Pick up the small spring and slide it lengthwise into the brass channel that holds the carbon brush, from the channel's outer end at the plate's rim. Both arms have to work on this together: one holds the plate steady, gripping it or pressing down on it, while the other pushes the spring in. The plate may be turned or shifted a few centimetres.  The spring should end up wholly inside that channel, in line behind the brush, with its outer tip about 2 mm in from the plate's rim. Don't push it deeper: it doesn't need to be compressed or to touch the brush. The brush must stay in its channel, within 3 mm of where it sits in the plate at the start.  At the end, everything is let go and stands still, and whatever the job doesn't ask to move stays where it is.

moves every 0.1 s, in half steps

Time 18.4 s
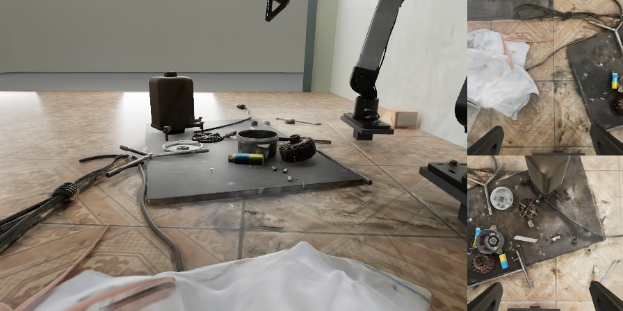C517 R524473483455589503506499600092 L514472336454589502507501600092

L497528512498504496483
L495556522498510492483
L493578530497514488492
L493550520498508494500
L489544521496508498484
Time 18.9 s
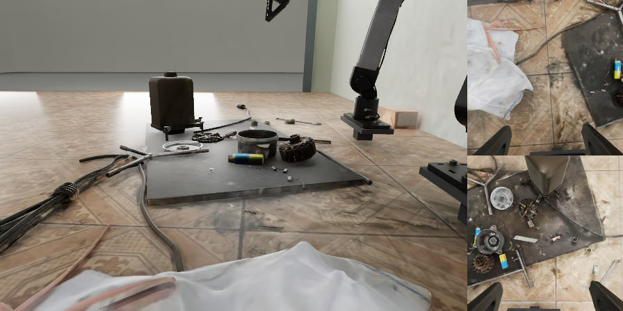C517 R524473483455589503506499600092 L514483340462593505513500599076

L487550523494510498484
L491572528496512494491
L493550518496508496500
L489550517496508498483
L485558519496510496483
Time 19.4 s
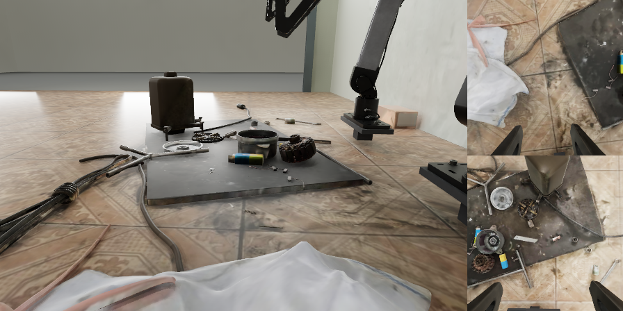C517 R524473483455589503506499600092 L513495345467594505521502598048

L487580527496514490491
L489560519496510492500
L487562517496510494484
L489566517496512494484
L491584522495516488491
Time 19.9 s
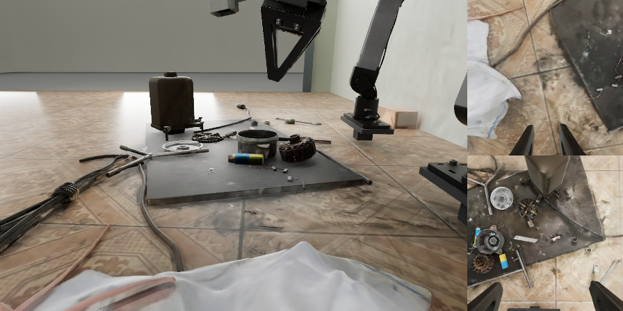C517 R524473483455589503506499600092 L512509350474596506527501596028

L493566518496514490500
L491566516496514492500
L493568516496514492500
L495586518493516488500
L497568512496514490500
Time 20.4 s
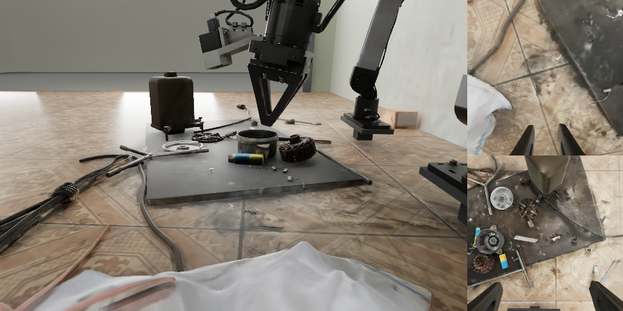C517 R524473483455589503506499600092 L511524353482598506535501594027

L496568510496514490500
L494570510496516492500
L499584512495518488500
L504572510495516488500
L502558506496514492500
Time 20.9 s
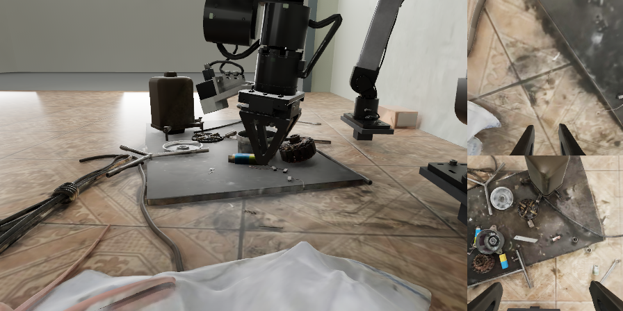C517 R524473483455589503506499600092 L510537355489599505541500591027

L500548504498512496500
L504548504498510494500
L510546502498508492500
L510540504498508492500
L510534504498508494500
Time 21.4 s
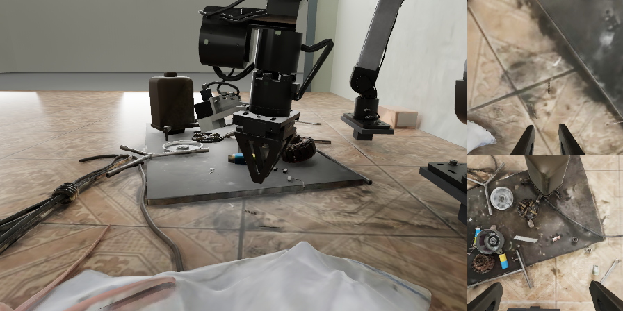C517 R524473483455589503506499600092 L509544356490599505544500590027

L512532501498508494500
L514530501498508492500
L514530499498506492500
L514530501498506492500
L516524499498506492500
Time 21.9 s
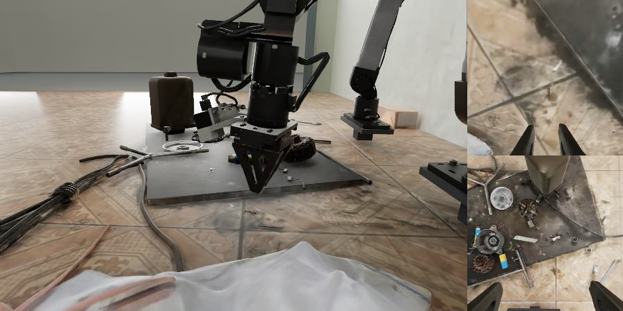C517 R524473483455589503506499600092 L508548356490599505546500589027

L516518499498506492500
L516514499498506492500
L518512499498504492500
L518512499498504492500
L518512499498504492500
L518512499498504492500
L518512499498504492500
L518512499498504492500
L518512499498504492500
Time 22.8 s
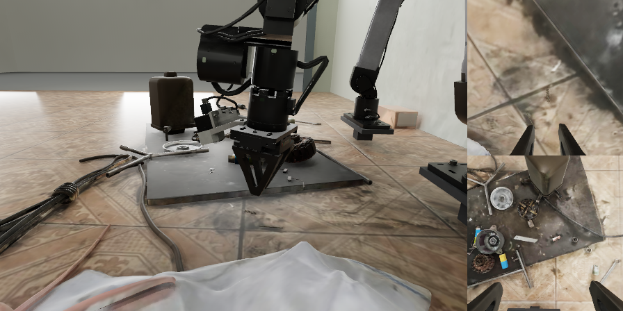C517 R524473483455589503506499600092 L509549356491600505547500588027

L514508497498502494500
L510504498
L506502498
L506500500
L504500500
L504500500
L504500498
L504500498
L504500498
L504500498
L504500498
L504500498
L504500500
L504500500
L504500500
L504500500
L502510502500496498500
L500520502500494498500
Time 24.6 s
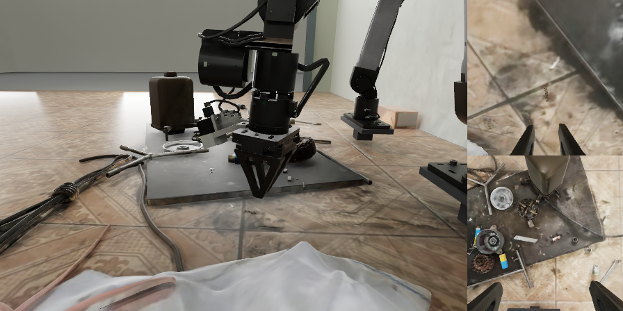C517 R524473483455589503506499600092 L510550356492600504548500588027

L496526504500492498500
L494520504500492500500
L490514504500490504500
L490514504500490504500
L490518502500490504500
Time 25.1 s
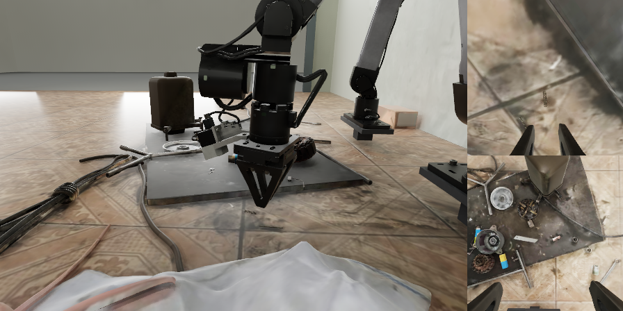C517 R524473483455589503506499600092 L511554356495600503546500589027

L490520502502490504500
L492518502502488504500
L490512502502490504500
L488506503502492504500
L490502502502494504500
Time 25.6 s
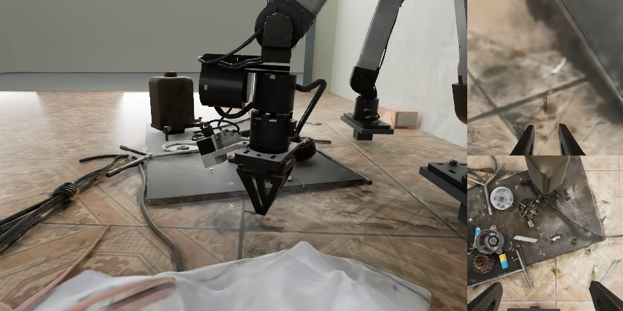C517 R524473483455589503506499600092 L511556356495600503543500590027

L492500502500494504500
L492500502500494502500
L494500502
L492500502
L492500504
L490500504
L490500504
L490500502
L490500502
L490500502
L490500502
L490500502
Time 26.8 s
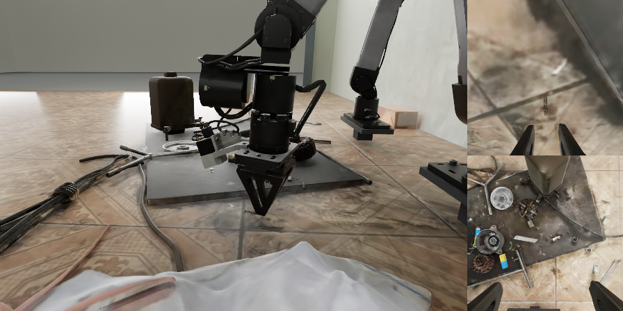C517 R524473483455589503506499600092 L511557356495600503542500591027

L492498502
L492498502
L492498502
L494498502
L494498502
L494496502
L494496502
L494496502
L494496502
L494496502
L492500502
L488504503
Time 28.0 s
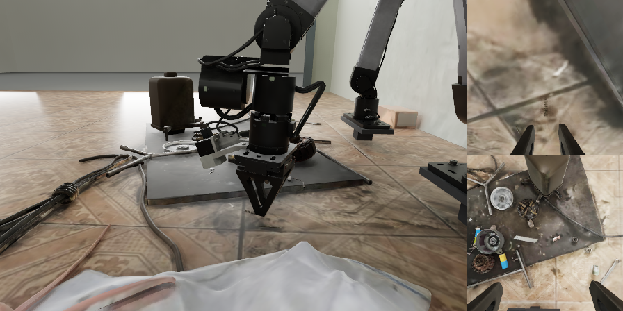C517 R524473483455589503506499600092 L510557356495600503541500591027

L488508503
L486508503
L486506503
L486506503
L486504503
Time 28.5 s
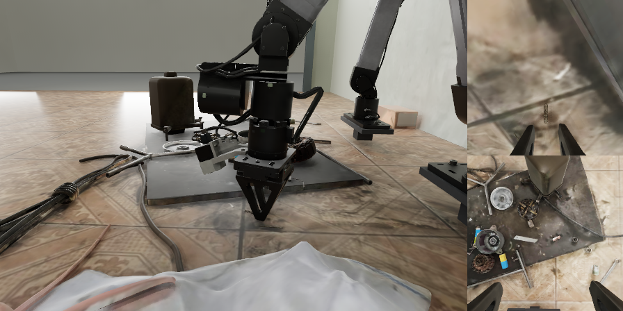C517 R524473483455589503506499600092 L510559356495600502541500591027

L488504503
L488504503
L488504503
L488504503
L488504503
L488504503
L488504503
L492504502
L494504502
L494504500
L494504500
L492504502
L490502502
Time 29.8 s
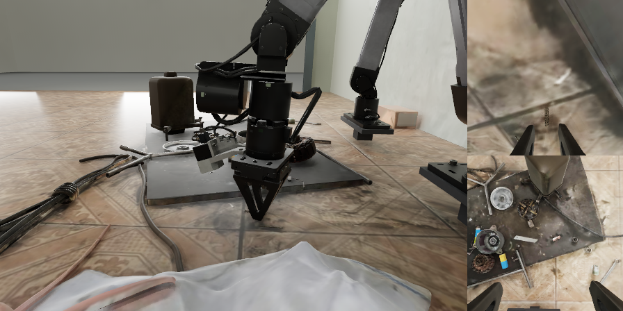C517 R524473483455589503506499600092 L509559357494600503541500591027

L492502502
L496502502
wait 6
L502504500
L504504500
L504504498500500500495
L504504500500500500495
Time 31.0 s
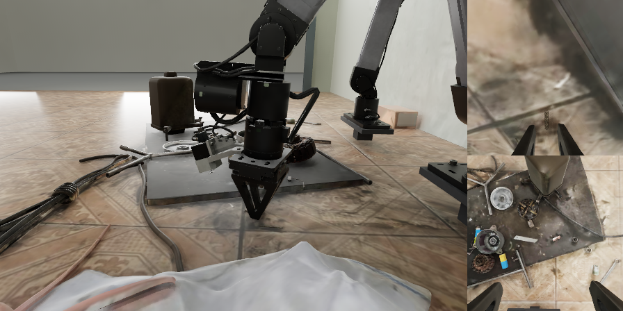C517 R524473483455589503506499600092 L508559357494600503541500591024

L504504498500500500494
L504504496500500500494
L504504496500500500494
L506504496500500500494
L506504494498500500494
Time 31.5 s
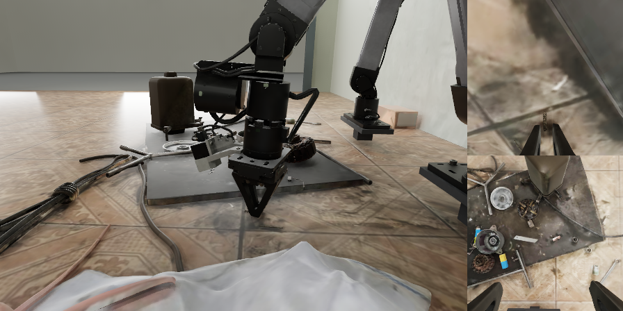C517 R524473483455589503506499600092 L508559358493600504541500591013

L506504494498500500495
L510504494498500498495
L512504493498500496495
L514504493498500496495
L514504491
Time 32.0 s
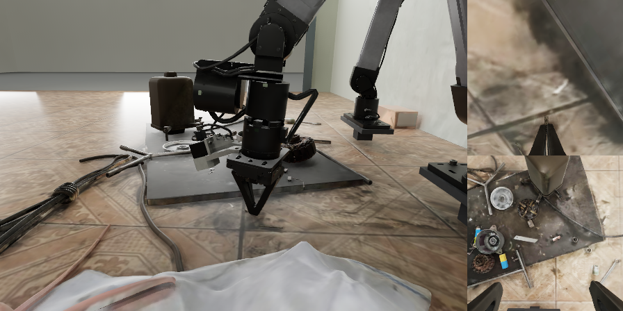C517 R524473483455589503506499600092 L507559358492600504541500591003

L514504491
L514504491
L514504491
L514504491498500496507
L514504491
L514504493
L514504493
L514504493
L514504493
L514504493
L514504493
L514504493
L514504493498500496514
L514504495498500496508
L514504497
L514504501
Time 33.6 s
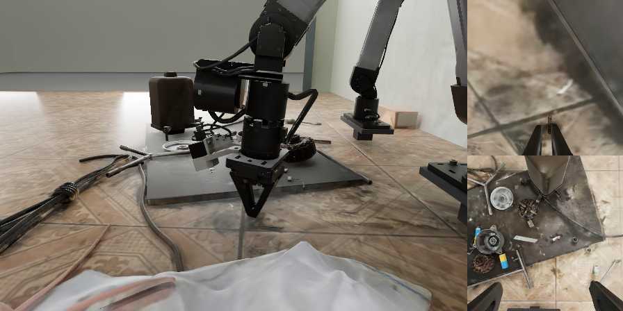C517 R524473483455589503506499600092 L507559357491600502541502591011

L514504501
L514504501
L514504501
L514502499
L516502499
L516502501
L516502501
L516502501
L516502499
L516502499
L516502501
L516502501
L516502501
L516496499
L516488499
L520484499
L524480497
L524482497
L522484497
L514482499
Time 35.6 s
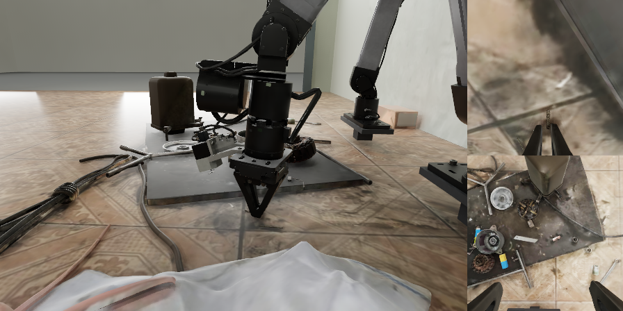C517 R524473483455589503506499600092 L508559357492600502541502591011

L512482499
L512482499
L512482499
L512482499
L512482499
L512482499
L508484500
L500488500
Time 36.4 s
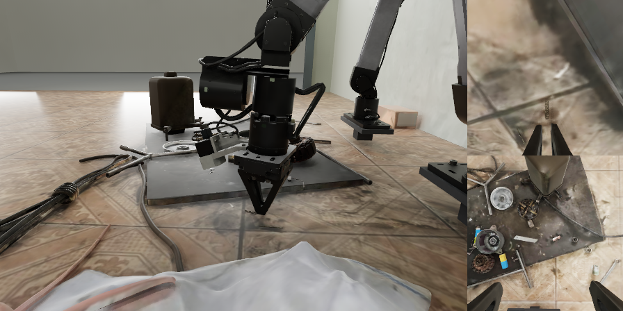C517 R524473483455589503506499600092 L510557356493600502541501591011

L498494500
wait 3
L496498500
L492502502
L490506504
L488512507
L488518507
L488518507
L488518507
L490516506
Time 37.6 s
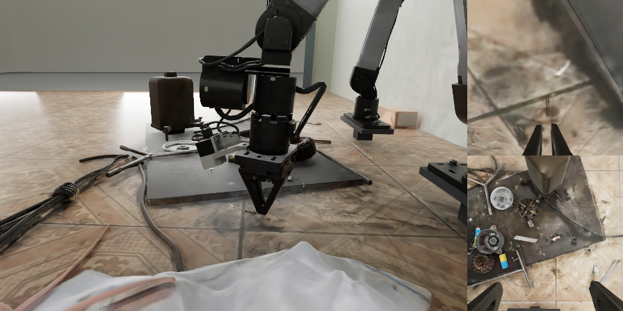C517 R524473483455589503506499600092 L510557356494600502541501591011

L490516504
L490512504
L490508506
L490508504
L490508504
L492508504
L492508504
L492508504
L492508504
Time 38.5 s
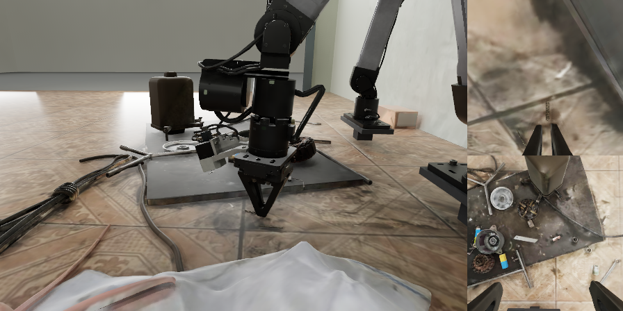C517 R524473483455589503506499600092 L510558356494600502541501591011

L492508504
L492506504
L494504504
L494502504
L494502504
L492500504
L492498504
L492498504
L492498506
L492498504
L492498504
L490498506
L490498506
L490498504
L490498506
L490498506
L490498506
L490498504
L490498504
L490498504
L490498506
L490498504
L492498504
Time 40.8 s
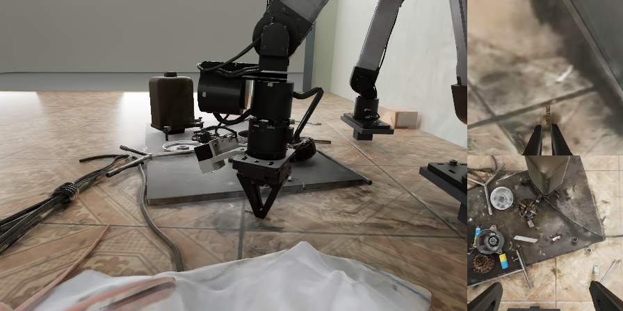C517 R524473483455589503506499600092 L510559356494600502541501591011

L494498504
L494498504
L494498504
L494498504
L494498504
L494498504
L496498504
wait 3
L498502502
L496502502
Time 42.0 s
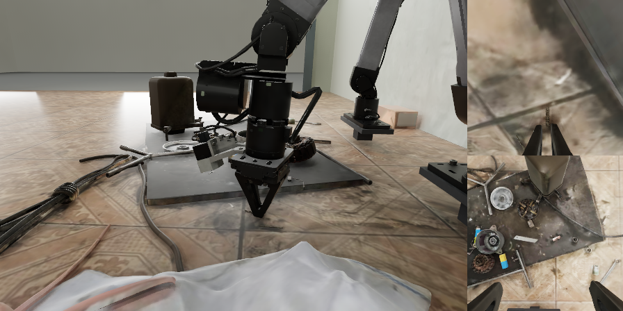C517 R524473483455589503506499600092 L509559357494600502541501591011

L496502502
L496500500
hold
hold
L498500502500500500495
L498500502500500500495
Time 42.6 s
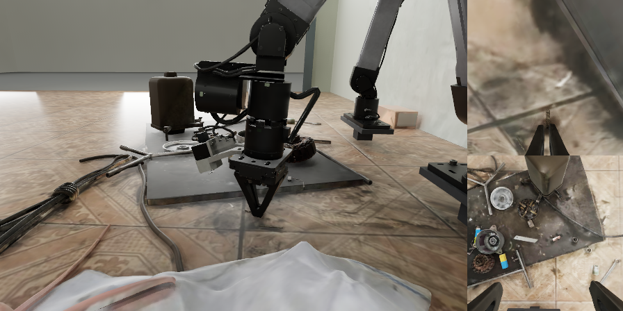C517 R524473483455589503506499600092 L508559357493600502541501591005

L500500500500500500495
hold
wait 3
L502486500500500500507
L502470500
L500444500
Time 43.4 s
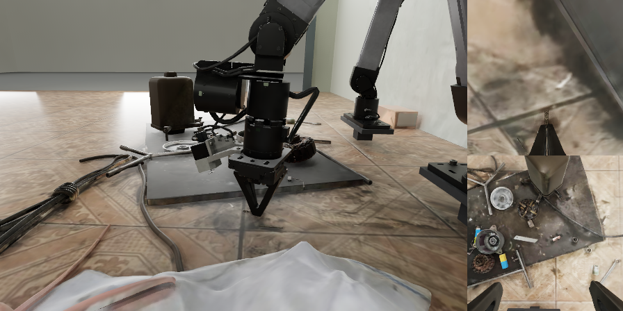C517 R524473483455589503506499600092 L508558357494600502541501591003

L500418500
L502426500
L508448500
L518476497
L520488495
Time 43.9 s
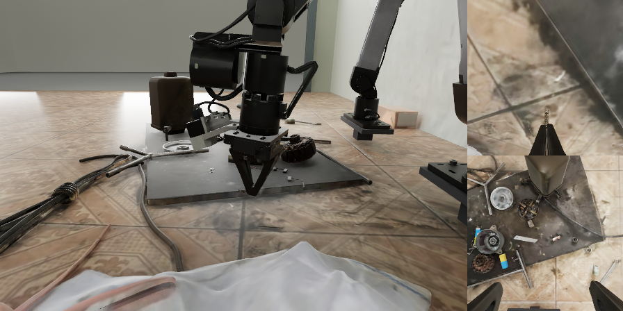C517 R524473483455589503506499600092 L506550357492600503541501591003

L514486497
L512486497
L510486498
L510486498
L510486498
L510486500
L510486500
L510486498
L510486498
L510486498
L510486498
L510486498
L510486498
L510486500
L510486500
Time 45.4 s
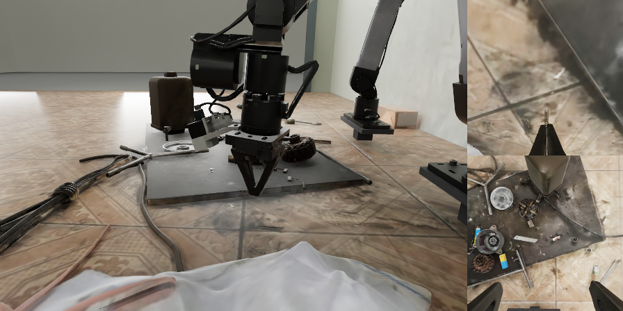C517 R524473483455589503506499600092 L507550357493600502541501591003

L508486500
L506486498
L504486498
L504488498
L504492500
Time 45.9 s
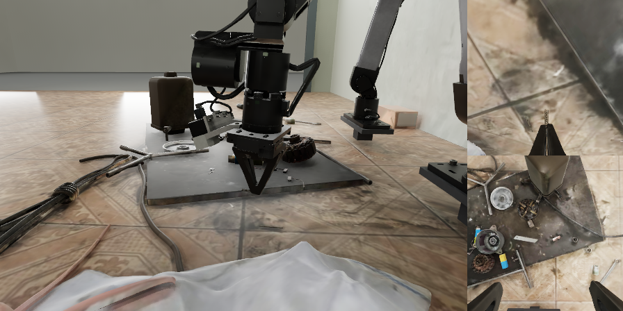C517 R524473483455589503506499600092 L508550357493600502541501591003

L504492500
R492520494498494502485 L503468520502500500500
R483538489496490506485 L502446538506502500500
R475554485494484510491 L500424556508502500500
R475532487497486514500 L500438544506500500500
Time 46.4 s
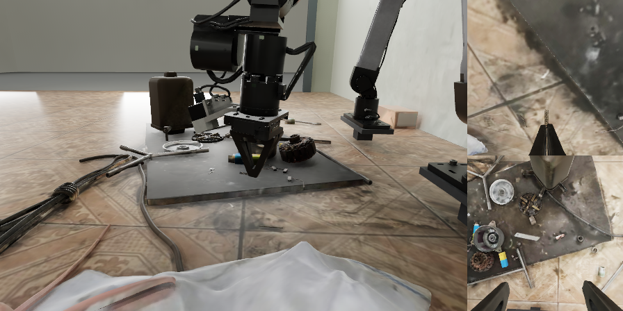C517 R524481482458591500503502600078 L506543363492600505544499590003

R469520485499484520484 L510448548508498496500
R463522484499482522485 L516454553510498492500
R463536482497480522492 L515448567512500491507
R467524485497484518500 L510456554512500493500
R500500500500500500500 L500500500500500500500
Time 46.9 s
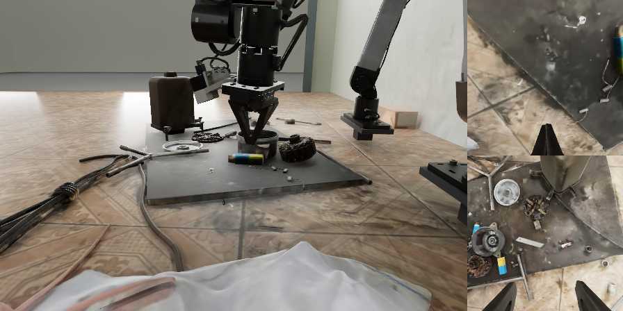C517 R520490480455589495496504600063 L506534374493599511548493588000

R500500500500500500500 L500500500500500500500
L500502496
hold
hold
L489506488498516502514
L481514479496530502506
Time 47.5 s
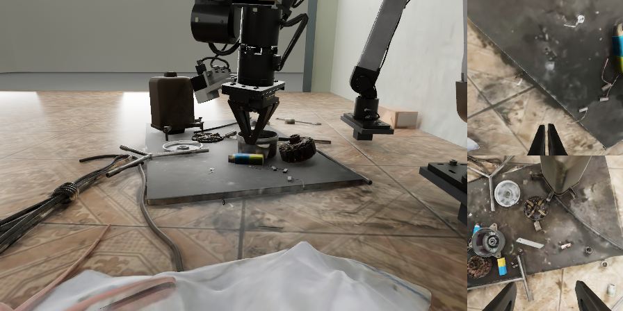C517 R520489480454589495496504600063 L506534373494599511550493586007

L475520473496544502500
L469526469494550502500
L471534471494556502507
L471534475496558502507
L469536475496560502507
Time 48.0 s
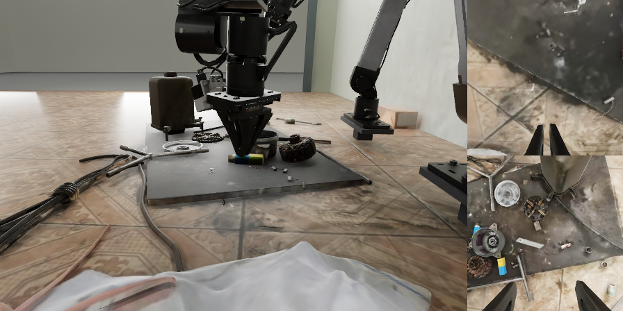C517 R520489480454589495496504600063 L502538367497599510573496568009

L467538477496558504500
L469542481496560504505
L471544483496560504500
L471546485496560504500
L471548485496558506500
